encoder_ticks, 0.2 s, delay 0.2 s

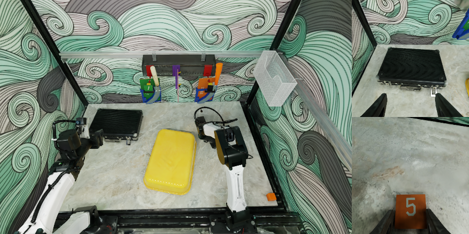R joints 13 127 83 -42 45 84, 426 -329 14, 20 -69 -70, -96 -28 0, 42. L joints 6 55 41 -10 5 2, 344 327 238, 91 1 -41, 1 -100 0, 63. Camera -126 -55 908, 64 0 -77, -1 -100 0
2193,3497,2995,1572,2562,3006,42,2121,2669,2518,1936,2099,2070,63

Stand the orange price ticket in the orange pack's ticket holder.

2190,3494,2992,1571,2563,3007,0,2119,2657,2501,1933,2095,2073,64
